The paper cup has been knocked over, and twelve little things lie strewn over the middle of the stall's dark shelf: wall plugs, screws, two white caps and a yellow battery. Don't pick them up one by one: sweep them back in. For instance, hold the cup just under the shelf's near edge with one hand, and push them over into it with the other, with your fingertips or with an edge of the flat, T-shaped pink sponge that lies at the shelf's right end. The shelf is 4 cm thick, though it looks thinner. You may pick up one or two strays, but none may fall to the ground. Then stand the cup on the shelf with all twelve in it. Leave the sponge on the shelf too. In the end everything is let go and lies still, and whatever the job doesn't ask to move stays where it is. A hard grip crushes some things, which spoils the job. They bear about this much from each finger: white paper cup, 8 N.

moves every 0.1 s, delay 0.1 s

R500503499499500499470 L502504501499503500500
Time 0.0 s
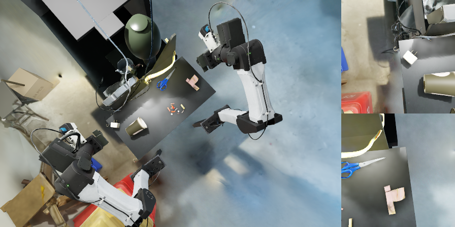C583 R535662334470586541582501558092 L412662244472588539583502556092

R500507499499499499470 L505507502497506500500
R500513497497499498485 L510514504495512501500
R500516496496498498500 L513518506493517502500
R500518496497498497500 L516522508491522503500
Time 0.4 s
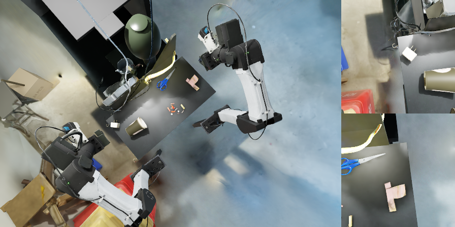C583 R535666333472588538582502558063 L414666244475589537586503551092

R500521495497497497500 L517522508491525504500
R500525493496496496500 L518522507491526504500
R500526491496495496500 L518522507491527504500
R500527491496495495500 L518522508491527505500
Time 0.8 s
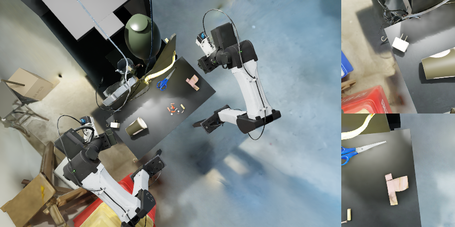C583 R536676331475592529581503559063 L420676248484593532596508526092

R500528491496495495500 L518523508491527505500
R501528491496495495500 L518524507490527504500
R501529491495495495500 L517524507490527504500
R501529491495494495500 L516525508490527503500
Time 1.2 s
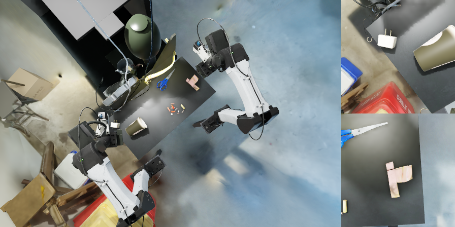C583 R536688328480596520579504561063 L427684250489596526599512498092

R500530492495494495500 L516527508489526503500
R500532492495494494500 L516528508489526503500
R500533493494494494500 L517528508489526503500
R501535493493495494500 L516528508489527503500
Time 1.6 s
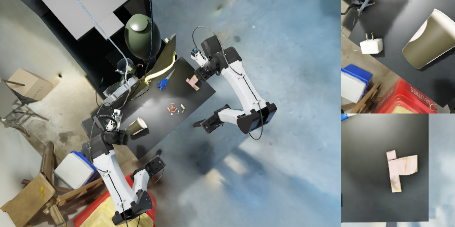C583 R536697325484598513577504563063 L432691253492598519596512475092

R501535493493495494500 L516528508489527502500
R500533492493494494500 L516528507489526502500
R500532492493494494500 L517528507489526502500
R500528494495495495500 L516527507489525502500
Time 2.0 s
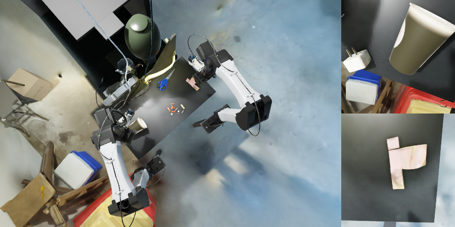C583 R537710322490599503575506566063 L439701256495600508584509446092

R500522495496496496500 L514524506490523502500
R500516496497496497500 L511520504492519502500
R500513498498496498500 L509516504493516502500
R500511498498496498500 L507514503494514501500
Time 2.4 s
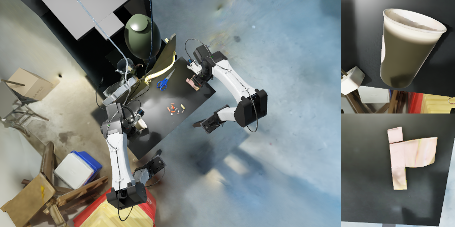C583 R537716321493600498574506567063 L444708257494600500571505430092

R499509498499496498500 L507513503495512501500
R499507498499497498500 L506511502496510501500
R499507499499497499500 L506510502496509501500
R499507499499497499500 L506510502496509500500
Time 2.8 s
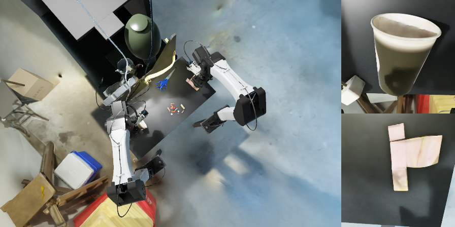C583 R537718320494600496574507567063 L445711258492600497565503424092

R500508498499497499500 L506511502496509500500
R500507498499497499500 L505510502496508500500
R499505499 L504507501497506500500
R499503500 L503505501498504500500
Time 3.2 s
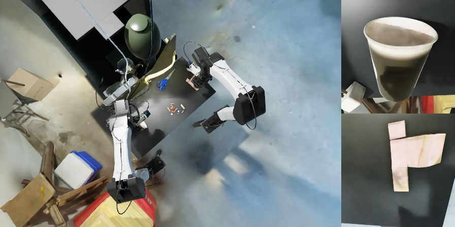C583 R538720320495600495573507568063 L447713259492600495559500420092

R499502500 L503504501
R498502500 L503504501
R499502500 L502504500
R499502500 L502503500
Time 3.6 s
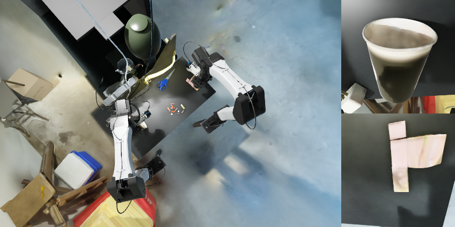C583 R537720320495600495573507568063 L447713259492599494558500419092

L501502500
hold
hold
hold
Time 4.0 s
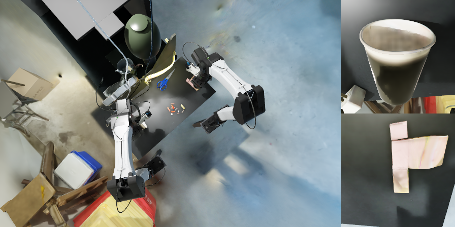C583 R537720320496600495572507569063 L447714259492599494557500418092

R499507500 L497509500
R498514499 L494518500
R498526498 L494529498
R498531497 L496532498
R499526496 L496525497
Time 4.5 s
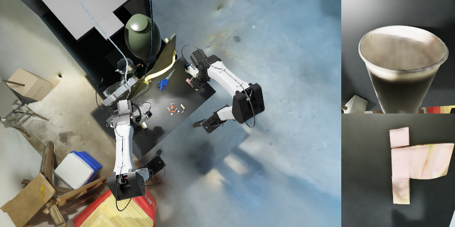C583 R536728320495600496571506570063 L447722260492600495556501417092

R500522496 L496519496
R499518499 L496515497
R500517499 L497513497
R500515498 L497511497
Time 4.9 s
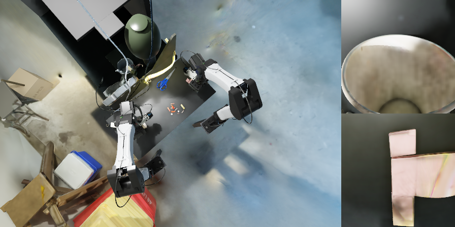C583 R536734320495600496570506571063 L447728260492599494555500417092

R500511499 L496508498
R500508499 L496508498
R500507499 L496508498
R500506499 L497508497
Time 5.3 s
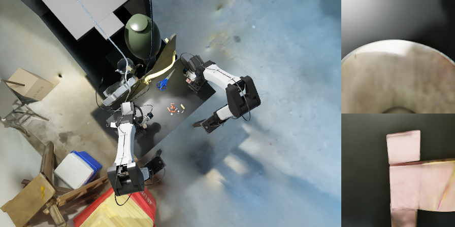C583 R536739319496600495570506571063 L447732259492599494555500417092

R501507499 L497508497
R501506500 L496508497
R501504500 L496505498
R501502500 L496502498
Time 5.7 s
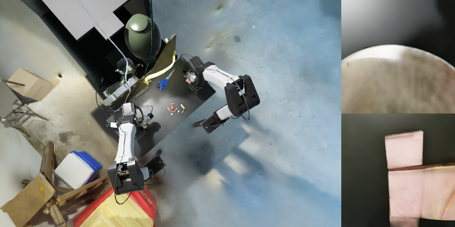C583 R536740319496600495570506571062 L447734259492599494555499417092

R501502499 L496500499
R501502499 L496500499
R501502499 L496500499
R501502500 L497500499
L498500500
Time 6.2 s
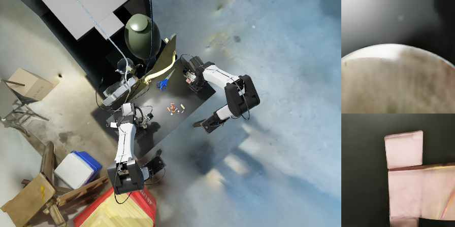C583 R536740319496600495570506571062 L447734259492599494556499417092

R500502499
hold
R500502500
R501502500
R501500499 L500500500
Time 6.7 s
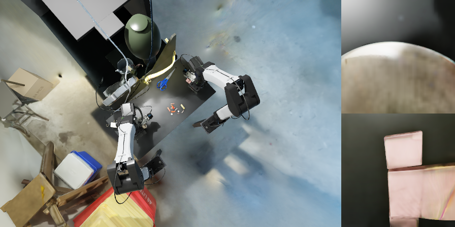C583 R536740319496600495571506571062 L446734258492599494556499417092

R501499499 L500499499
R501499500499501500460 L500500499500500500475
R501499500500501500460 L501499499500500500475
R500499500500501500470 L501499499500500500488
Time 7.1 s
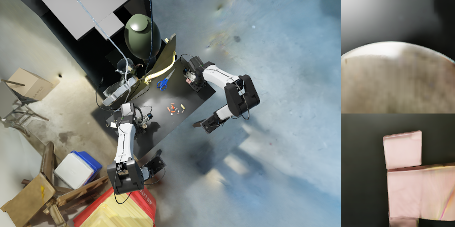C583 R536740320497600496571505570024 L446734258492599494556500417070

R500498499500501500488
R500498500500501500491
R500498500500501500491
R499498500500501501492
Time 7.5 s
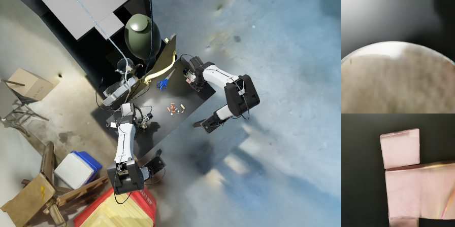C583 R536740319497600496571505570021 L446734258492599494556500417070

R499494501500499501490 L504493499503498499500
R499490501501497501490 L506486498505497497500
R499482502502494501490 L513473497511493495500
R497474504503491501490 L520461498516490492500
R493470509506486503490 L530464498520488490500
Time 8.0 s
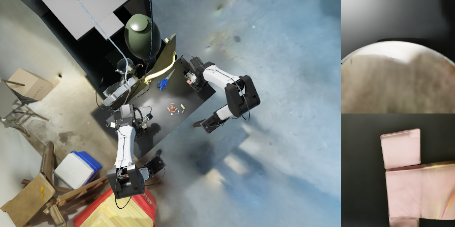C583 R538738316499600491570507571020 L448728258494600501560505420069

R489468513508483504490 L538473500521487488500
R486476510508481503490 L546486499520486487500
R484483509507480502490 L551492501520486486500
R484488507507479502490 L552495500519485485500
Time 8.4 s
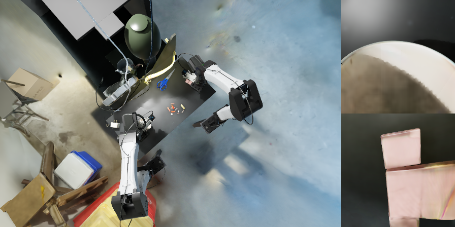C583 R535733317498600495558506581020 L458722258500597525569518430069

R484489507507479502490 L550496499519484485500
R484491507507479502490 L549496499518484484500
R484491507507479502490 L547496498518483485500
R483491508507480502490 L543496498517482486500
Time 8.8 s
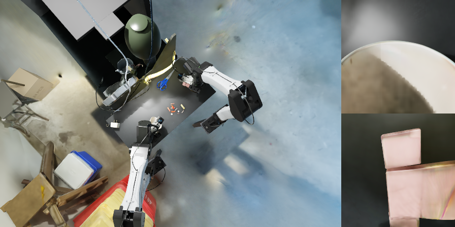C583 R532733315499600496541504591020 L474721258509588547579523442069

R483491508507480502490 L540497498517481486500
R482491508507480502490 L537497499517479487500
R481492509507479502490 L534497499518478487500
R481492508507479502490 L532496500519478488500
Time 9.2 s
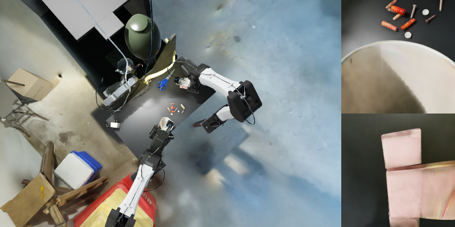C583 R528733314499600499524501597020 L491721258515575565587521455069

R482493508507479502490 L529496501519477488500
R482494507506479502490 L527497502519477489500
R482494507506479502490 L526497502519476489500
R482495506506479501490 L525495502521477489500
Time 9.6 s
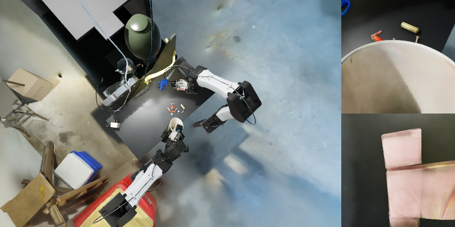C583 R524733314497600502505498600019 L505721257513559580594518472069

R482495506506480501490 L526492502522477489500
R482495505505480501490 L528488504523478488500
R481495506505480501490 L534483506525479486500
R481494506505480501490 L531492506523481486500
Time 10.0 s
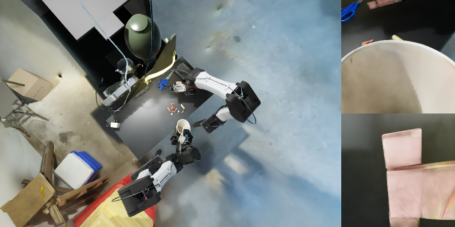C583 R521733313497600504487495599019 L515724257503542591599513491069

R482494506505481502490 L525506503520483489500
R484494507505484502490 L517512501516486492500
R485494507505486502490 L511518499512489493500
R485494506505486501490 L508522499508491494500
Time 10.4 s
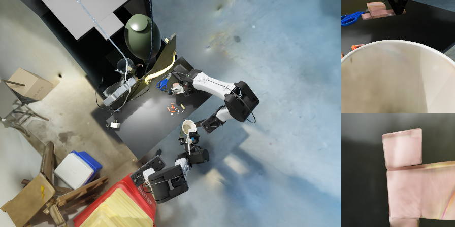C583 R519733312496600506473493596019 L521730257493529595600508504069

R485494505504486501490 L507529498506493495500
R486494506504489501490 L508519498505496494500
R486494507504489502490 L509521498505497494500
R485494507504488502490 L510524498504496495500
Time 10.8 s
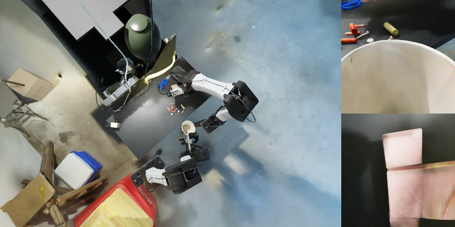C583 R517734312495600507463492592019 L521742257487526596599506511069

R484494506504486502490 L510534497503496497500
R485494506504488502490 L509523497504497496500
R485494506504488502490 L508523497504498495500
R484494506505487502490 L509526497504498496500
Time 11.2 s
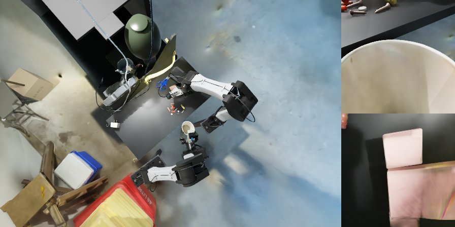C583 R515734311494600508454490588019 L522753257484526595599506515069

R484494506504487502490 L509528497504498497500
R485498505504487501490 L508530499504499497500
R485502504504487501490 L508532501504499497500
R487501504504490501490 L506522500503500499500
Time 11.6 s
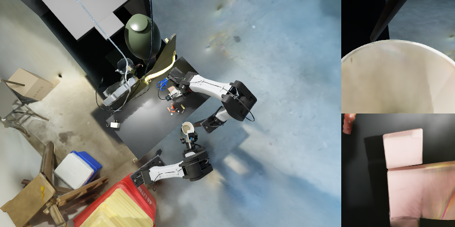C583 R513734311493599509446489583019 L523764257483526595599504516069

R492507503503493501490 L506510512503502500500
R496512502502495501490 L508500524503504499500
R500513499501496499490 L503502520500504506500
R504512496499497497490 L498505519497505513500
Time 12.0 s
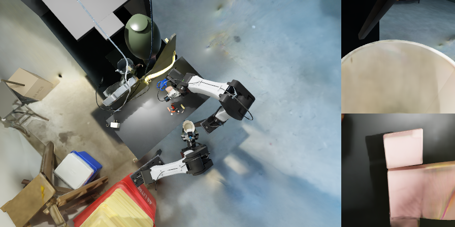C583 R510737312490599511442485580019 L524768263486523596599494515069

R502509498500497499490 L504502517498506510500
R501508499 L505500518498506508500
R501507499500497499490 L504502515498506508500
R501505499500497498490 L506501511498505506500
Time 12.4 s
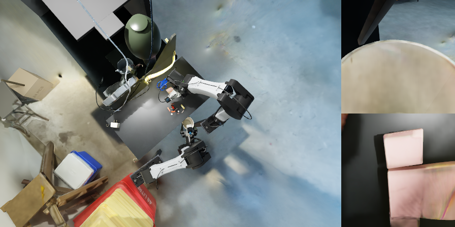C583 R511739312490599511441485580019 L524767268489523597599499512069

R501504500 L507501509498505505500
R500503500 L508500509499504503500
R500502500 L508499510500503501500
R500502500 L507499510500503501500
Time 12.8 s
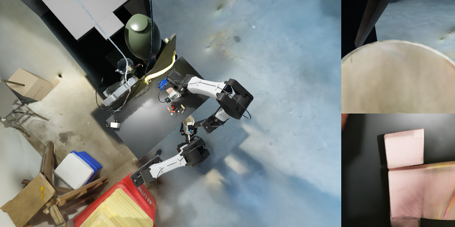C583 R511740312491599511441486579019 L525767271491524597600502509069

L506500510500503501500
L505500507500503501500
L506501505
L506501502
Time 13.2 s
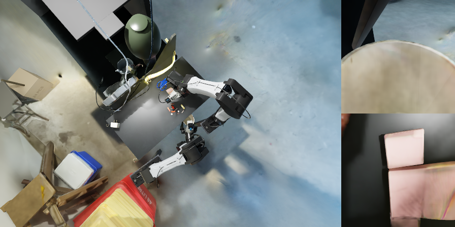C583 R511740312491599511439486578019 L525767273493524597600502507069

L505501502
L505500502
L505500502
L504500501
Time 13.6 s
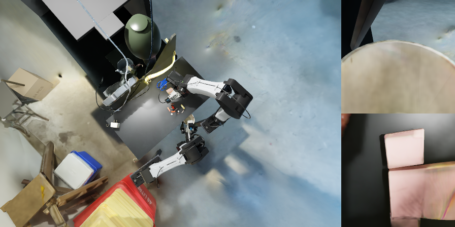C583 R511740312491599511439486578019 L526767273494524597600502506069

L502500501
hold
hold
hold
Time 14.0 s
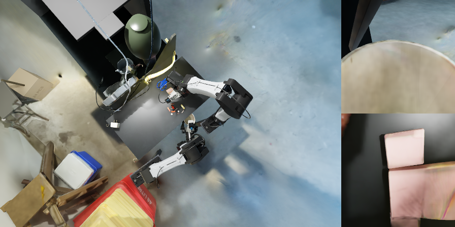C583 R511740312491599511439486578019 L526767274494524597600503506069

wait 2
R500502500
R500503500
R500503500
R500503500
R500503500
R500503500
R500503500
R501503500
R501503500
R501503500
R504502493
R507501487501501499490 L501500501
R512501482
R517502477
R520502477
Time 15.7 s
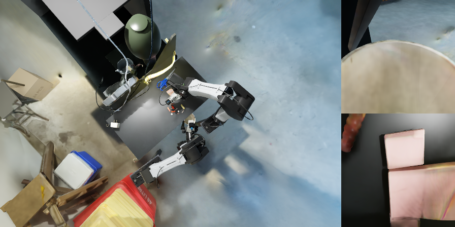C583 R512740309491598515439483577019 L526767274494523597600502506069

R521502477
R521502477497502499490
R521502477497502499490
R522502477497502499490
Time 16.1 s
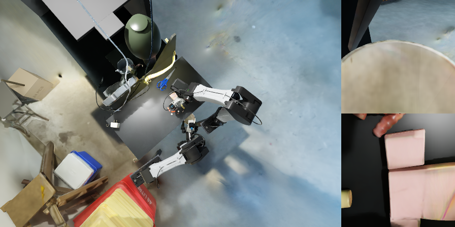C583 R517740303490598515438482577019 L526767274494523597600502506069

R522502476497501499490
R522502476497501499490
R522502476497502499490
R522502477497502499490
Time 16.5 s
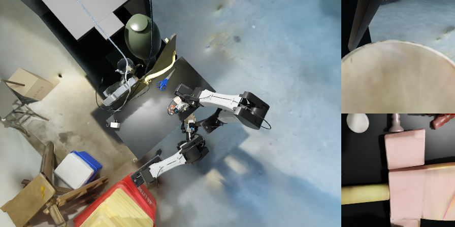C583 R523740296490598515438482576019 L526767274494523597600502506069

R521502477497502499490
R521502477497502499490
R521502477498503499490
R520502478498503499490
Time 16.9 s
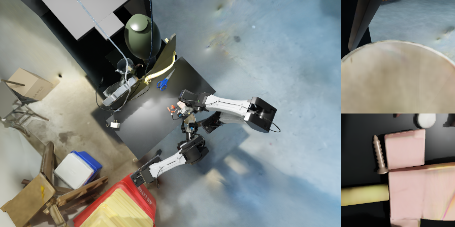C583 R528740291490598515437482576019 L526767274494523597600502506069

R520502479498503499490
R519502481498503499490
R519503482498504500490
R513502488498504500490
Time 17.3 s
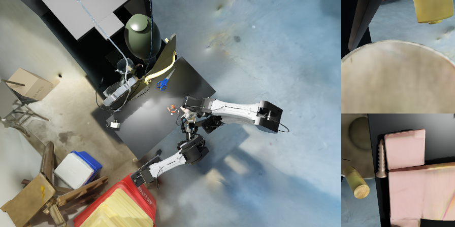C583 R533740284490598515437482576019 L526767274494523597600502506069

R509502493498504499490
R505494497498503499490
R502485500498502499490
R489473508
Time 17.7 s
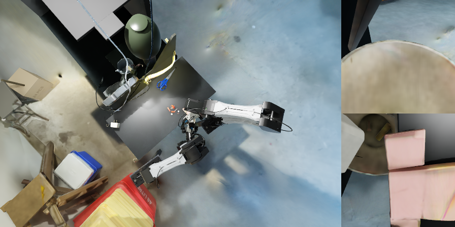C583 R538740282495599514437486577019 L526767274494524597600502505069

R473463516500501505490
R471466517500501506490
R469478519499500504490 L497499497500498500500
R467489522498500503490 L494500495
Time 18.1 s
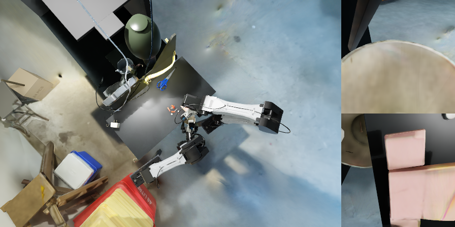C583 R531733287495599514439485578019 L526768274494524597600503505069

R461491526499499503490 L492498493500496499500
R469491519499499504490 L493497493501497499500
R468490519499499505490 L491496492501496498500
R465491523499499505490 L490495491502496498500
